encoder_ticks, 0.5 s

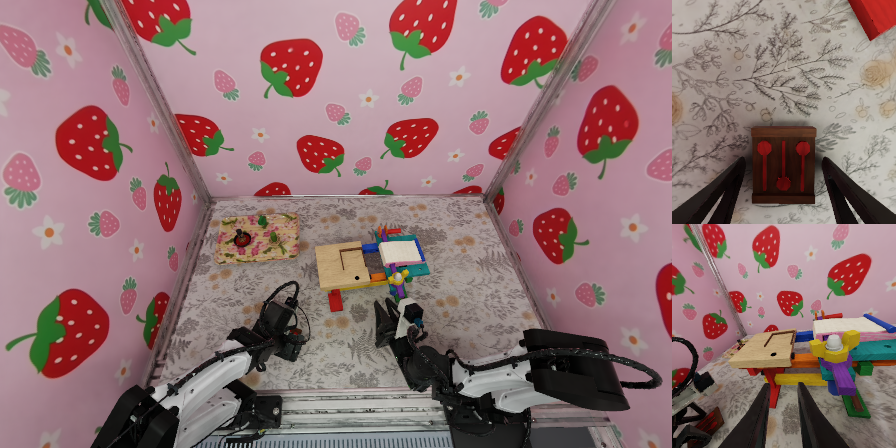R joints 78 81 14 67 59 13, 201 -53 187, 95 32 0, 31 -92 -23, 30. L joints -31 58 18 -27 -3 -7, 179 209 18, 37 -16 -92, -39 -92 0, 80. Camera -107 71 893, 63 -1 -78, -2 -100 0
2936,2965,2210,2805,2715,2197,30,1699,2710,2258,1743,2011,1968,80

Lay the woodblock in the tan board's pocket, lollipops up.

2936,2965,2210,2805,2715,2197,30,1699,2710,2257,1744,2012,1968,20
